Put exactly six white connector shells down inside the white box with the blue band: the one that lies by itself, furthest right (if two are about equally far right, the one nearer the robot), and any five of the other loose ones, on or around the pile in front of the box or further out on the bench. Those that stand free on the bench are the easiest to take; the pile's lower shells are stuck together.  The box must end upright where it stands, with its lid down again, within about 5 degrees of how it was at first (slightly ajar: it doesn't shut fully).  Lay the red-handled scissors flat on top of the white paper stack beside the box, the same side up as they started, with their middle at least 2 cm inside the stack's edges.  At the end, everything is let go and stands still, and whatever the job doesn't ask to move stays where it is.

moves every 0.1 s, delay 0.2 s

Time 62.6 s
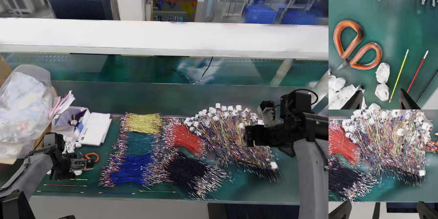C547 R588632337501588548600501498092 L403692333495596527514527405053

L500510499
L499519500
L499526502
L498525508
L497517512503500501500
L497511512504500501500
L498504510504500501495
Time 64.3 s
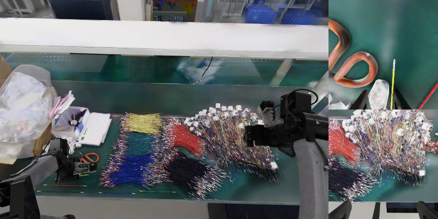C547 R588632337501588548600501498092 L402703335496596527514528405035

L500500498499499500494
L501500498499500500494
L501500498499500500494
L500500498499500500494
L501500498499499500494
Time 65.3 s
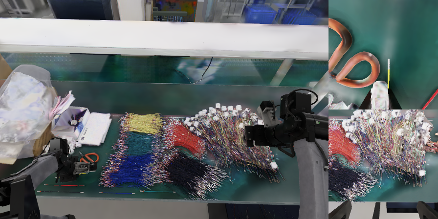C547 R588632337501588548600501498092 L402703336496596528514528405020

L501483494499500500507
L502467490
L504446484499500504500
L505428485500501509500
L504432505498502516500
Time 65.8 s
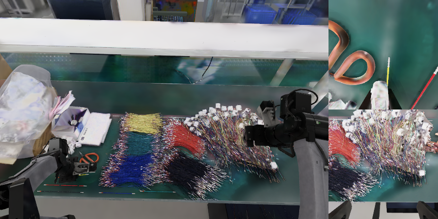C547 R588632337501588548600501498092 L403699333496596526514526405019

L503444522494502521500
L495467532493500521500
L488482534493498521500
L483487534495497521500
L485487527498498517500
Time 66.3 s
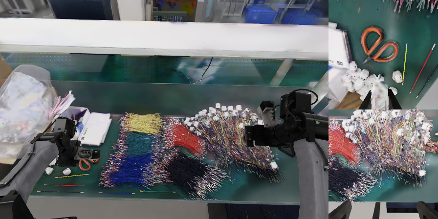C547 R588632337501588548600501498092 L407679342482595526502527404019

L487484532500499517500
L487483536501500517500
L488483545500500519500
L489486535501500516500
L489486533500500517500
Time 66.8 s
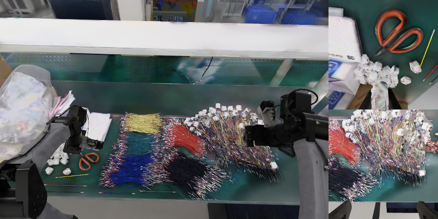C547 R588632337501588548600501498092 L404677356465591521496521402019

L488485534500500518500
L488483544500501519500
L490485534500501516500
L489485532498502517500
L489484533497502519500
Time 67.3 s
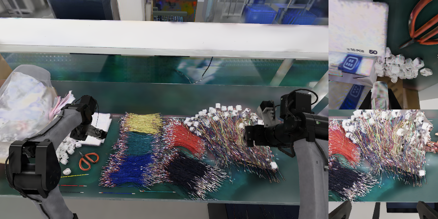C547 R588632337501588548600501498092 L402676371451585521492520402019

L489484542497503521500
L491487530497503517500
L488488528496503518500
L486486530495504519500
L485486540496504521500
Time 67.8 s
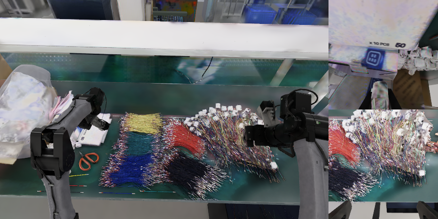C547 R588632337501588548600501498092 L400675386439577521487517402019

L478497536495502518500
L471504528495501515500
L474504516495500511500
L467506511496499510500
L462508513498498508500
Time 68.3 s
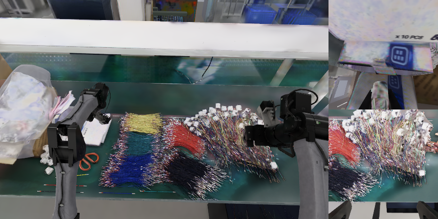C547 R588632337501588548600501498092 L396677401430568522482512402019

L467506512499498508500
L466510515501499504500
L469510515502501502500
L472508515503501501500
L476511515503502497500
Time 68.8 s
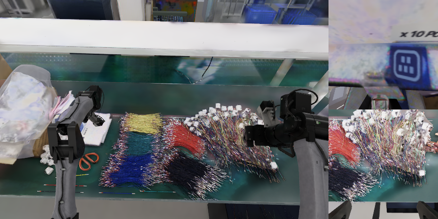C547 R588632337501588548600501498092 L385683403428567516484506402019

L482515514501502494500
L486515514501503492500
L488511514502502493500
L491508510501502493500
L493507509501502494500
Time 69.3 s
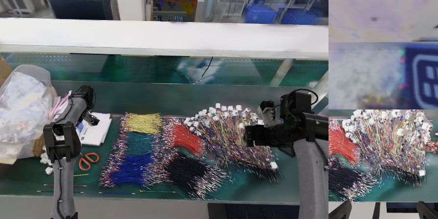C547 R588632337501588548600501498092 L377688405433572517484509402019

L494508507500502493500
L494510505499502493500
L494510504499501493500
L494509501498501495500
L496506500498501497500
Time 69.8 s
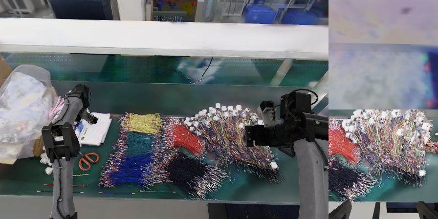C547 R588632337501588548600501498092 L375691409440578520484513402019

L497503500
L497501501
L496500501
L496501501
L496501500
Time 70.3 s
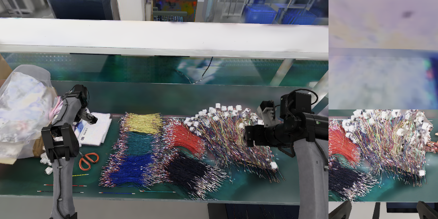C547 R588632337501588548600501498092 L375692409444580520485513402019

L496501499
L497500499
L498499500
hold
hold
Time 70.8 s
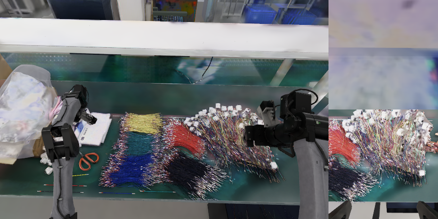C547 R588632337501588548600501498092 L374693409444581519484512402019

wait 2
L500499500501500501521
L500499500501500501521
L500500500500500501512
L500498500
L500497501
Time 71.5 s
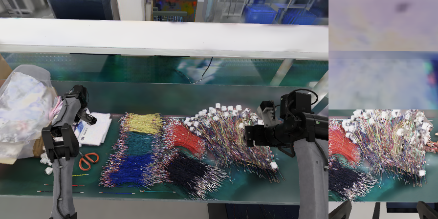C547 R588632337501588548600501498092 L374694408444581519484511402039

L500497501
L499488501501500507500
L499480500502500513500
L501474499502500515500
L501469498502499516500
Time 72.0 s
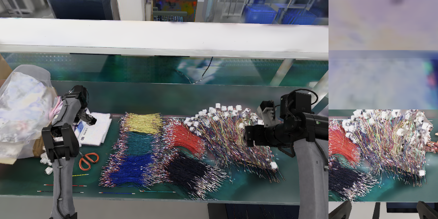C547 R588632337501588548600501498092 L373693408442579518484511402039

L506466496502499516500
L513464492502499515500
L523460490502499513500
L531458490503498510500
L536455490505498506500
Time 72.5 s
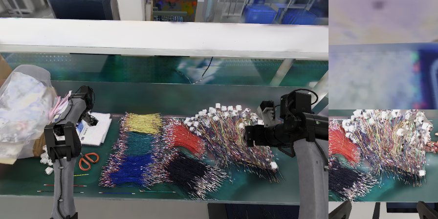C547 R588632337501588548600501498092 L376689407429568517482506402039

L538454487505499503500
L535453488506499500500
L531455478507496497500
L526460468508492495500
L519466466507491495500
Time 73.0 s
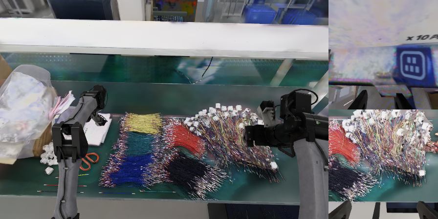C547 R588632337501588548600501498092 L390682404426565519479504402039

L513477459506488492500
L509487455507485489500
L507493457505485488500
L507492456507484487507
L507492455509483486507
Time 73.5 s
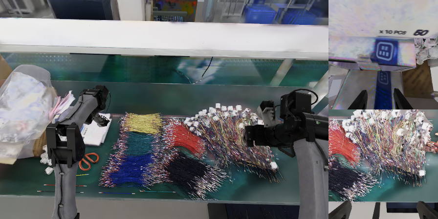C547 R588632337501588548600501498092 L395675392428567514490510401039

L507493457507484487500
L507491458508483486500
L505493456509481485500
L504495457507483487500
L504495456507482486500
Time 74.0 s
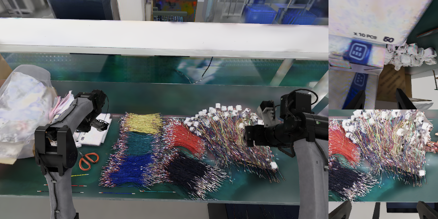C547 R588632337501588548600501498092 L397675378434575507507516402046

L506495455508481485500
L506496459507483486500
L506496458508482486500
L507498457508482486500
L506500461507483487500
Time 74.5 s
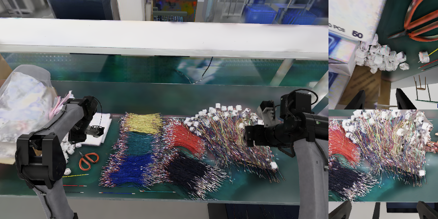C547 R588632337501588548600501498092 L396675361445583500529519406046

L505502463508482486500
L504505462509481485500
L505505466508483486500
L502510471509483486500
L500515479510484486500
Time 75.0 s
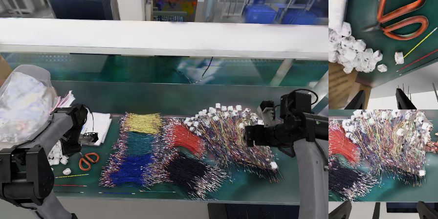C547 R588632337501588548600501498092 L395677346455589494547518414046

L499520480508484487500
L502512489508488490500
L504510497508490491500
L505510501509491491500
L503511499508491491500
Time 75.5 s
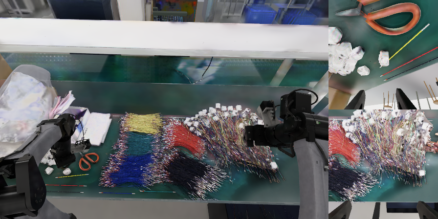C547 R588632337501588548600501498092 L392683336465593491562516423046

L504509499507491492500
L504507500507492493500
L505505501507493493500
L505506500506493493500
L504505500506493493500
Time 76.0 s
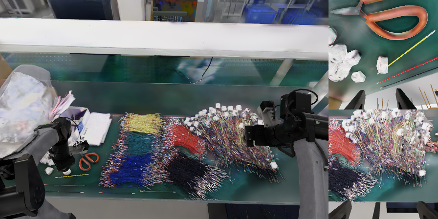C547 R588632337501588548600501498092 L391688335471595492568515428046

L505505500505493494500
L505503500505494495500
L507501501504496495500
L507499501504496495500
L506499500504496496500
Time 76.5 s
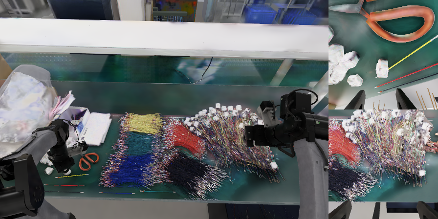C547 R588632337501588548600501498092 L390691335474596494571515431046

L506499500503496496500
L506498500503496496500
L505497500503497496500
L504497500502498498500
L503498499
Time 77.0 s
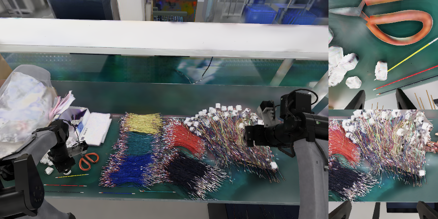C547 R588632337501588548600501498092 L391691335476597495572514433046

L502500499
L501501498
hold
hold
L506511505
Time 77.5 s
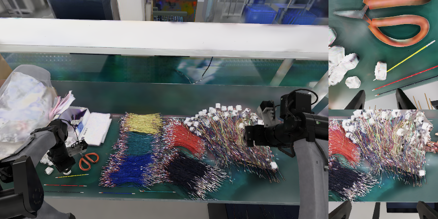C547 R588632337501588548600501498092 L391690335477597496574515434046

L511521511
L511531514
L511538516
L505533512
L502525510
L500516509
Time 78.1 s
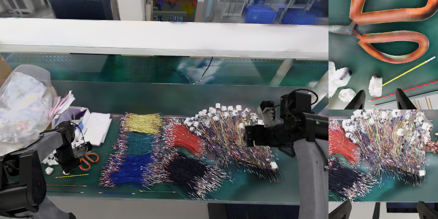C547 R588632337501588548600501498092 L395698337478597494574513434046

L500512507
L499510502500500500509
L499510497499501500509
L498509494499501500512
L498506494499501500508
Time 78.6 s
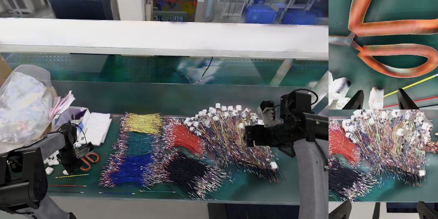C547 R588632337501588548600501498092 L395701338477597496574515435052

L497503496501501500510
L497502494500501500507
L497501494
L498500494
L494497495498502499495
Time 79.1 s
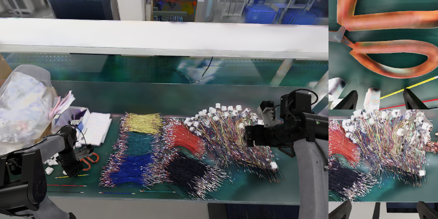C547 R588632337501588548600501498092 L395702337477597497575516436067

L489493495498502500495
L487494494498502500494
L488494495498503500494
L489495496499504500494
L491496497499504500494
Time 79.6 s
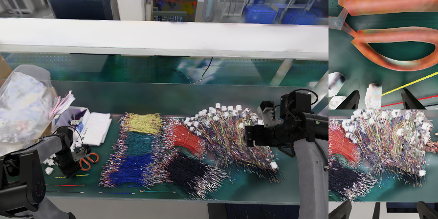C547 R588632337501588548600501498092 L392702335478597496576515437061

L494496498499504500494
L497497499499503500495
L498497500499503500500
L498497500499503500500
L498497500499503500500
